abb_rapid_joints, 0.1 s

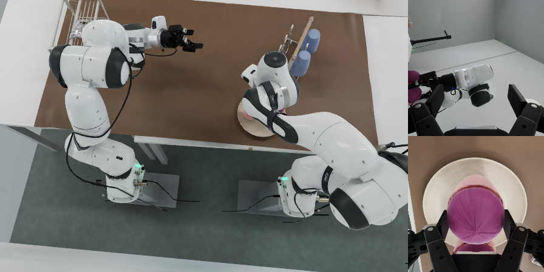R joints 8 -32 32 -153 19 124 -69, 285 -165 127, 1 0 -100, 100 8 1, 70. L joints -18 21 10 -121 -99 63 56, 474 95 283, -24 -89 38, -3 40 92, 87. Camera -217 21 1193, 31 2 -95, 8 -100 1
T_ROB_R: MoveAbsJ [7.6,-31.9,32.1,-152.6,19.1,123.8,-69.0], vmax, fine, tool0;
T_ROB_R: g_MoveTo 69.7;
T_ROB_L: MoveAbsJ [-18.3,20.8,9.7,-121.3,-98.5,63.2,55.6], vmax, fine, tool0;
T_ROB_L: g_MoveTo 87.0;

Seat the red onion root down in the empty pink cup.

T_ROB_R: g_MoveTo 35.1;
T_ROB_L: g_MoveTo 87.6;
